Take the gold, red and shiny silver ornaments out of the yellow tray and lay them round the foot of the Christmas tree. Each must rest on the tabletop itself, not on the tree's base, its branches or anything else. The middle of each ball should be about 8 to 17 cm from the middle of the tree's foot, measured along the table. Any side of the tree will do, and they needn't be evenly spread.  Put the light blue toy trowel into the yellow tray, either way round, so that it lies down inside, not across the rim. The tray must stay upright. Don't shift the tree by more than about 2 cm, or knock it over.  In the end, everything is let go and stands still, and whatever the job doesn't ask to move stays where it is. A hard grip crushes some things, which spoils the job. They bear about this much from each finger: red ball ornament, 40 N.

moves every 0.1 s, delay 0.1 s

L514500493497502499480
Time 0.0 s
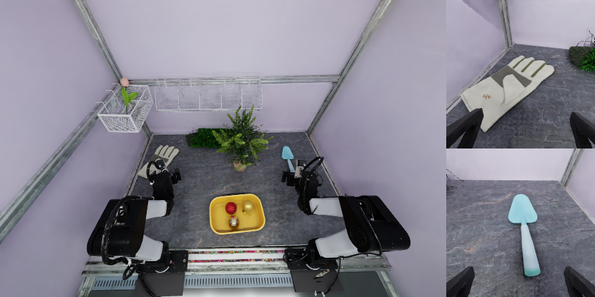C550 R595678363512540591599493490093 L423672359465530589594507535094

L527501486495504497480
L530500483494504496489
L530501479493503496500
L529506477490502496500
L532510473488502496500
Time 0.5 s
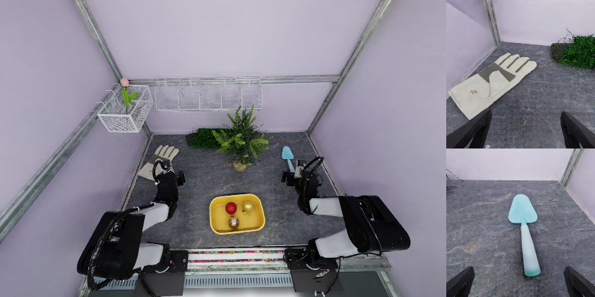C550 R595678363512540591599493490093 L436669355474535590596504526074

L534511472487502496500
L531510472486501496500
L530508473486501496500
L530503475487500497500
L531500476487500497500
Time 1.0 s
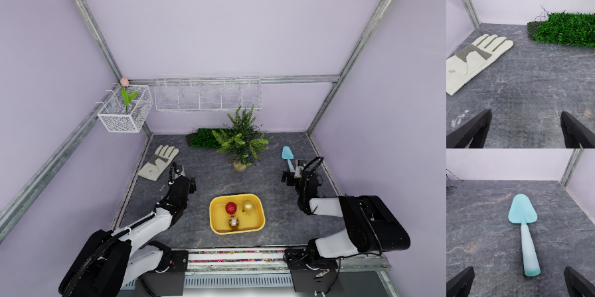C550 R595678363512540591599493490093 L452671346485548586599502516074

L530501475487500498500
L528501474486499498500
L527500473486499498500
L527499474486498498500
L527500474485498499500
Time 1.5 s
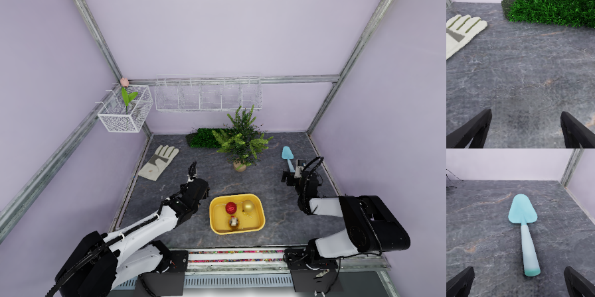C550 R595678363512540591599493490093 L471670337496562578600498506074

L527503473483498500500
L526502472483498501500
L527502471483499500500
L527502470482499500500
L528503469481500500500
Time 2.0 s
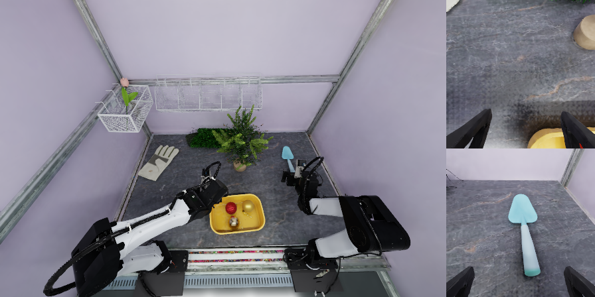C550 R595678363512540591599493490093 L486669328501576565600496503074

L528502469481500500500
L527503469481500500500
L524503472483500500500
L517503477486499501500
L512503480488499501500
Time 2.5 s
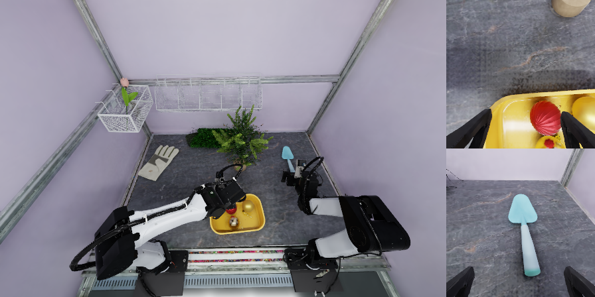C550 R595678363512540591599493490093 L501669319506587549600493500074

L510502483490499502500
L509501486491499502500
L508501488492499502500
L505501490494499502500
L503500491495499502500
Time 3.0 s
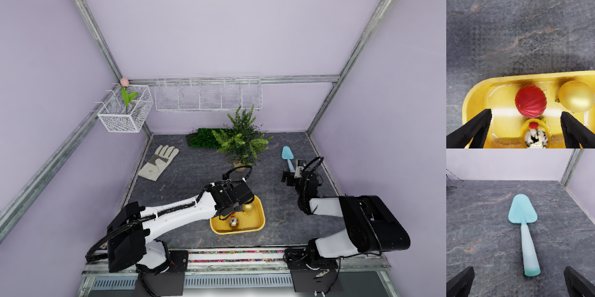C550 R595678363512540591599493490093 L506670315508591540600492500074

L503500492495500502500
L503499493495500502500
L504500493495500502500
L501500493496499502500
L499500495498499503500
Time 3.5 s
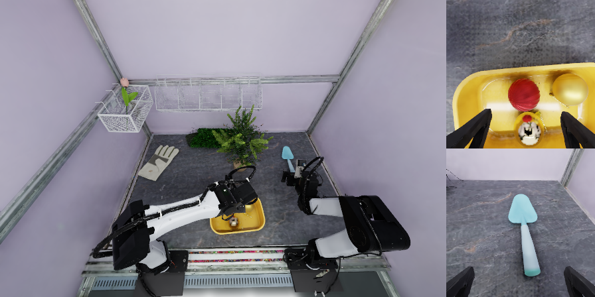C550 R595678363512540591599493490093 L509670313509593536600491499074

L497499496498499503500
L496499498499499503500
L496499498499499503500
L496499498499499503500
L497499499
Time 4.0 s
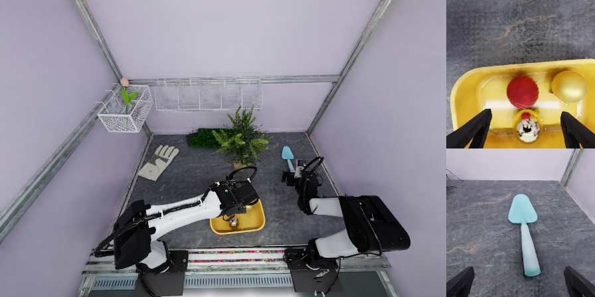C550 R595678363512540591599493490093 L509670313508593535600492499074

L497499500
L498500500
hold
hold
hold
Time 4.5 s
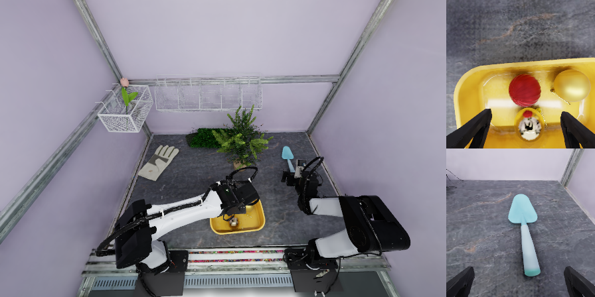C550 R595678363512540591599493490093 L509670312507594534600493500074

hold
L500512503
L501524504
L500534505
L500538505
L502533506
L504527507
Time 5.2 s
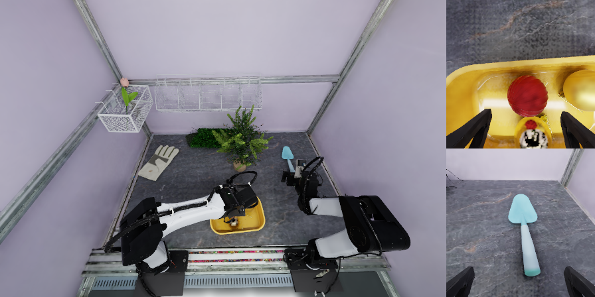C550 R595678363512540591599493490093 L509680312504594533600495500074

L504522507503500498500
L502520506
L500518506502500499495
L499516505501501500495
L498513504501501500493
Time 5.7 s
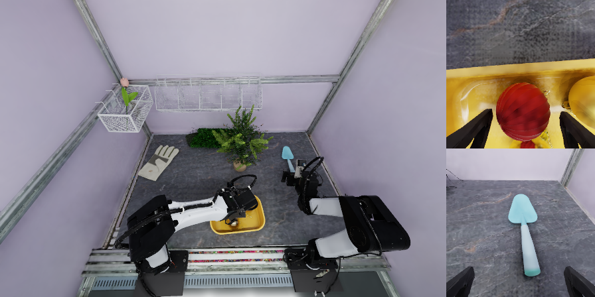C550 R595678363512540591599493490093 L510686313506594535600493500070

L497511504501501500494
L496509503501500501493
L495508502500500501493
L495507502500500501493
L495505502500500501493
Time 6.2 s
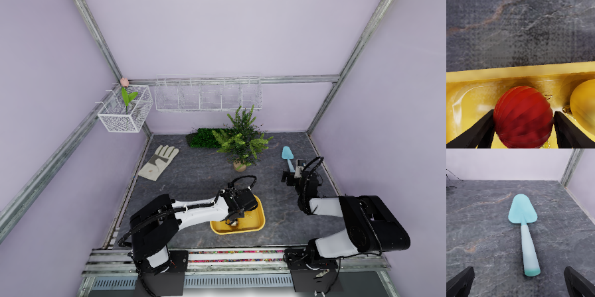C550 R595678363512540591599493490093 L511688314506593535600493500058

L495505502500500501493
L495505502500500501493
L495505501500501501495
L495505500500501501495
L495499500500500501506
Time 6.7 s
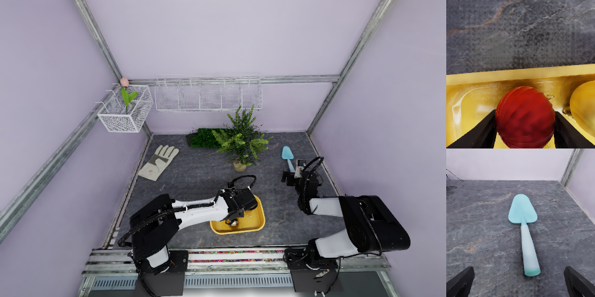C550 R595678363512540591599493490093 L511688314507593535600493500055

L495494500
L495485500
L495476499
L494463499502500499500
L496450499504500496500
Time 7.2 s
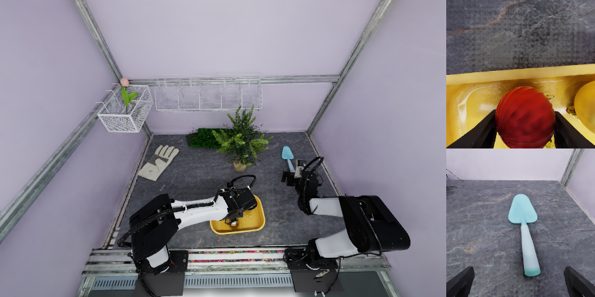C550 R595678363512540591599493490093 L509686314504594534600495500055

L498457500504500496500
L500469500503500497500
L499485499
L499491498
L500491499
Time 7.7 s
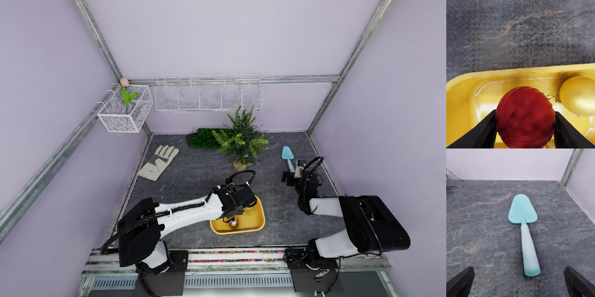C550 R595678363512540591599493490093 L508678314507593537600493500055

L501490499
L502490500
L503491501
L503492501
L501496501
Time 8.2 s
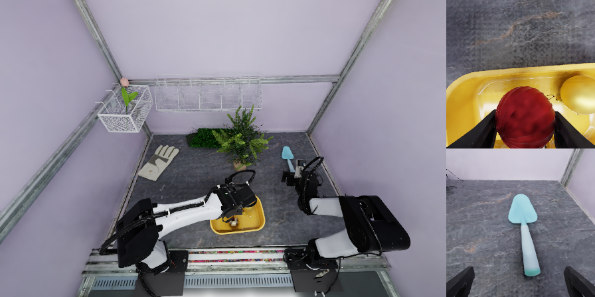C550 R595678363512540591599493490093 L508676314507593537600492500055

hold
hold
hold
L494488506503499498500
L489476512506499496500
L489476511506499496500
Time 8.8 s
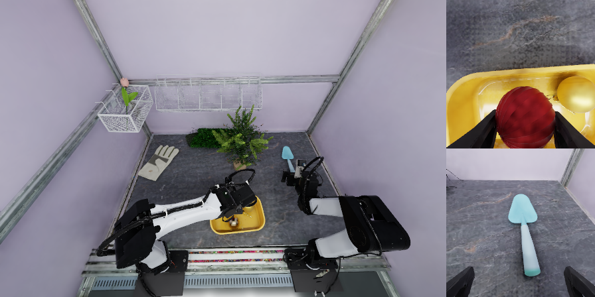C550 R595678363512540591599493490093 L508674315509592539600490500055

L484482522510499494500
L482491530512499493500
L481498532512499493500
L487501538513499493500
L494504543515499492500
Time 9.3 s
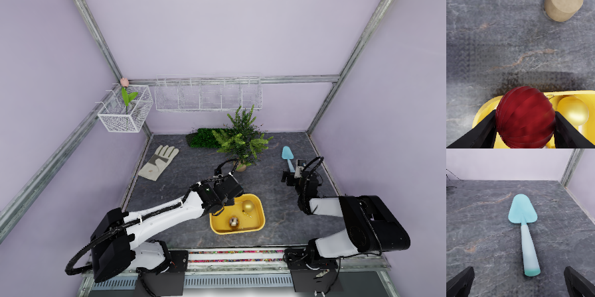C550 R595678363512540591599493490093 L500666324515584551598480503055

L496508547516499491500
L500514547515498492500
L506516547515499493500
L511520548514499493500
L510519536511500495500
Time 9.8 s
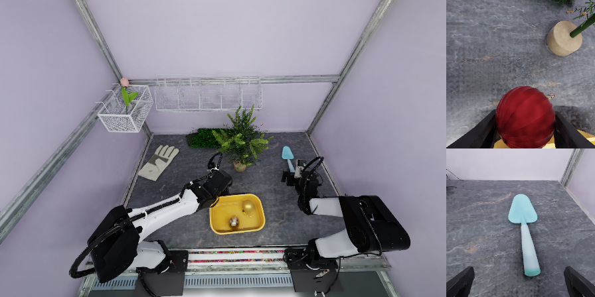C550 R595678363512540591599493490093 L496671338518575563596474505055

L509521533510500496500
L511522533511499496500
L509522529510499496500
R489498492498501501475 L506526525508499498500
R478496484496501503475 L505522522509499497500
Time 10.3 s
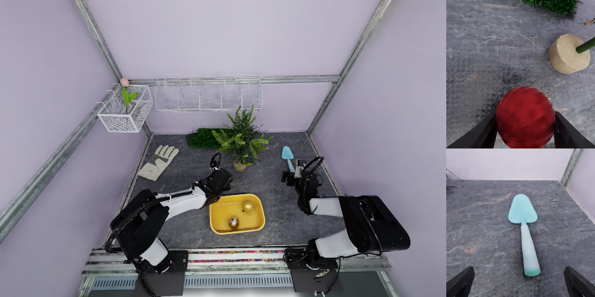C550 R595679363512541590599493490082 L498682350518569570596471504055

R468493476494502504487 L506518520509499497500
R467492472493504505500 L504518516507499498500
R478499475492506504500 L502513511506499499500
R482505473490508504500 L501510509505499499500
R481504472490508504500 L500510507504499499500
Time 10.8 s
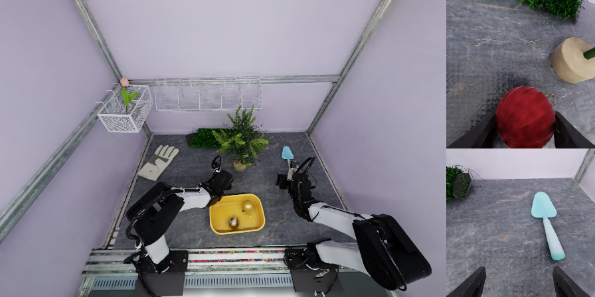C550 R580675355507546588600498493069 L500686355517564575595469504055

R482499477492507503500 L500511505
R481493478494508504500 L499513503
R479492478494509504500 L499512502
R481494479494508503500 L498511501
R481493478494508503500 L498510501501500500524
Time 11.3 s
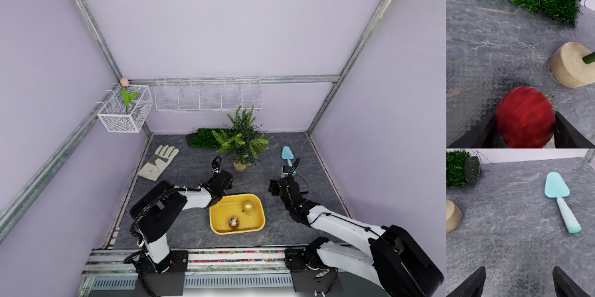C550 R569675346506554584600502492069 L501687356517562576595468504055

R482493476493509503500 L498510500500500501524
R483493478495507503500 L498511500500500501515
R482492476494508503500 L496507495
R482494474493508503500 L495502490
R483493477493507502500 L496497490
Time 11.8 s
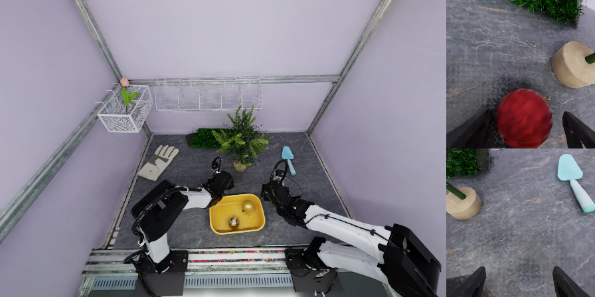C550 R556673336504563578599507490069 L499689355516563576595470505078

R483496476492508502500 L496485487
R483498474490509500500 L494475484
R485498476491508500500 L493476483501501499500
R485498475490509499500 L486475483501502501500
R487499473490510498500 L477477482499502503500
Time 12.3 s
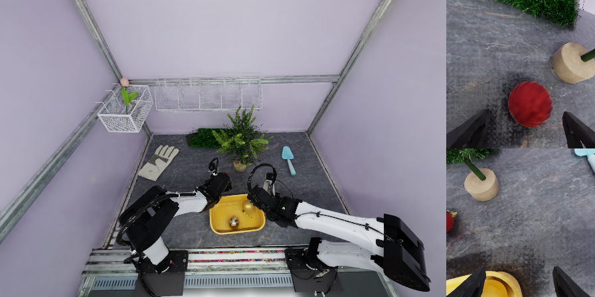C550 R545671328503572570598510485069 L497682351517560578595468504078

R486500474490509497500 L474479481499503504500
R487500473489509496500 L470479482499504505500
R490501473489510495500 L468483484499505506500
R490501473489509495500 L468489483498506507500
R495502477491508495500 L476493485498507506500
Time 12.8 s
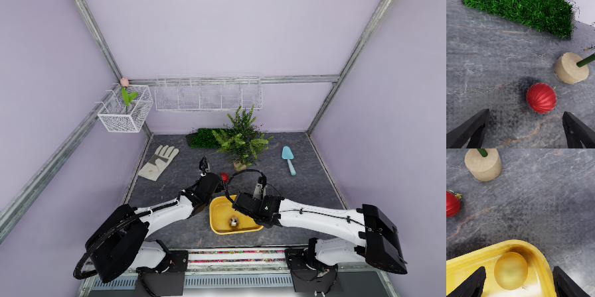C550 R535672320508579560597507477069 L486672346515559579596472502078

R499502481492507495500 L482495485498507506500
R501501484494505495500 L486497486498507505500
R499500486495504495500 L488498487498507504500
R500499488495503495500 L490498489498506503500
R500499490496503495500 L493498490498505503500
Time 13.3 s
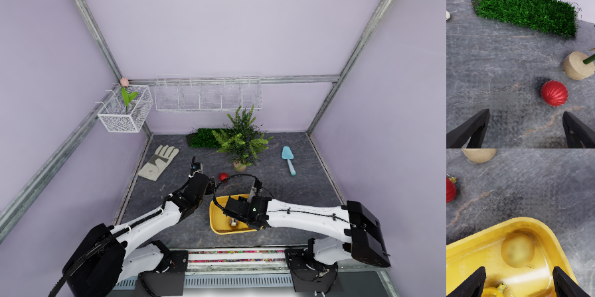C550 R531673314513584552596504471069 L478668342515559579597477498078

R501498491497502495500 L495499491499505503500
R501498491497502495500 L494499491499505502500
R502498491497502495500 L493499492499504502500
R502498492497502495500 L494498492499504502500
R503498494498501495500 L498499493499504501500
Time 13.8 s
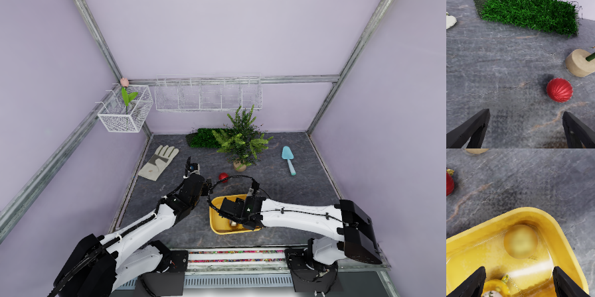C550 R528673312515586549595502468069 L475667341515559579598481496078

R505498495499500495500 L499501494498504500500
R506498496500500495500 L500503495498503500500
R506497496500500496500 L501503496498503500500
R506497497500500496500 L502502496499503499500
R506497497500500495500 L502501496
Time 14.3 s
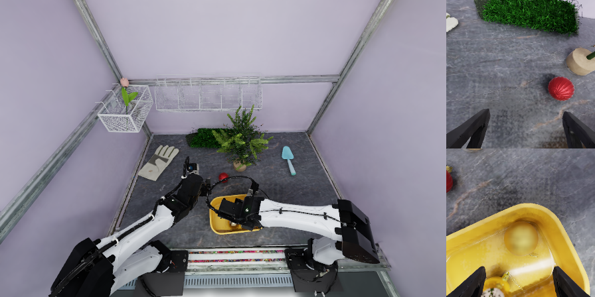C550 R528673311515586548595501468069 L474667340516560578598481494078

R505497498500500496500 L502501496
R503498499 L502499498
R503499501
R502499501
hold
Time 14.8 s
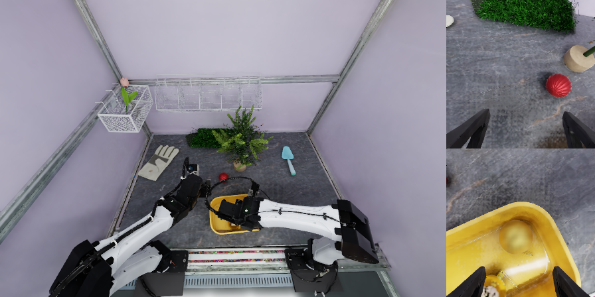C550 R530673310518586547595498468069 L475667339518560578598480493078

R500499502
R499499502
hold
hold
hold
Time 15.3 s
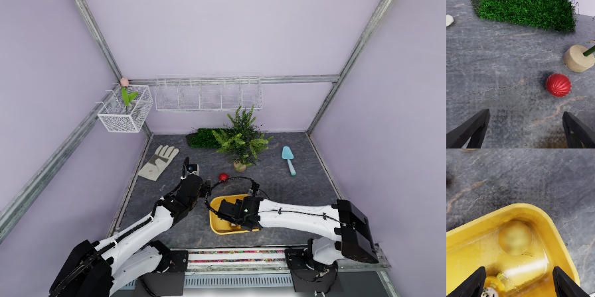C550 R530673310519586548595497468069 L475667339518560578598480493078

hold
R495504499
R491507498
R494517504
R498524511
R503528515
R507531517
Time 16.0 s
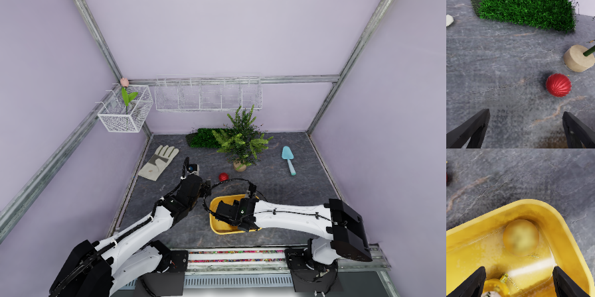C550 R528678312518586548594498467069 L475667339518560578598480493078

R506528515
R503525514
R502521512
R503519510
R504517508500498500495
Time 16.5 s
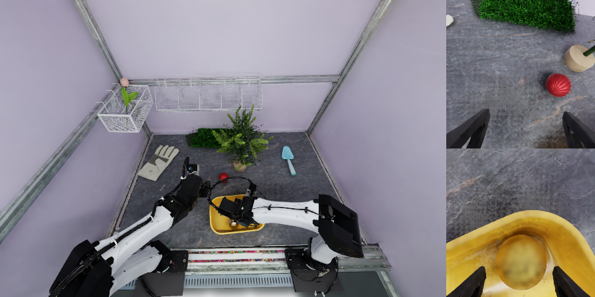C550 R529685316519586548594498467069 L475667339518560578598480493078

R504515507499498500495
R504512505
R504511504
R504509502499499499495
R505508501499499499495
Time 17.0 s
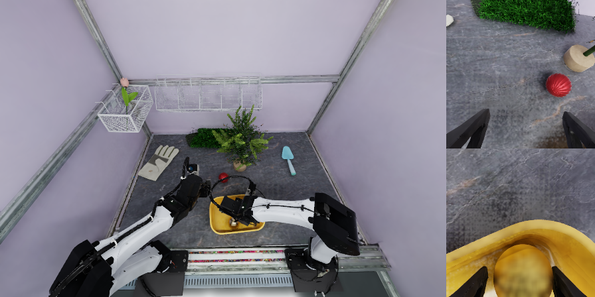C550 R529688318518586549595499468063 L475667339518560578598480493078

R506507500499500499493
R506506500499500499493
R506506500499500499493
R506506500499500499493
R506506499498500499495
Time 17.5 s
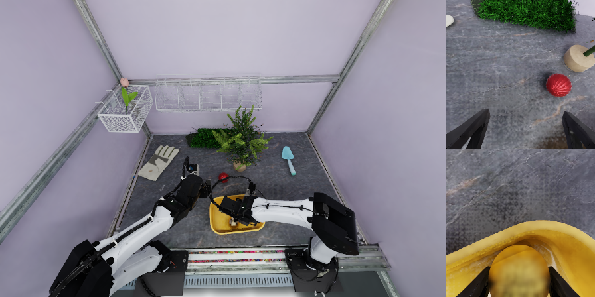C550 R529689319517585550595500468056 L475667339518560578598480493078

R506506498498500499495
R505500497497500499506
R505494496497500499500
R504485496
R504477495498499500500
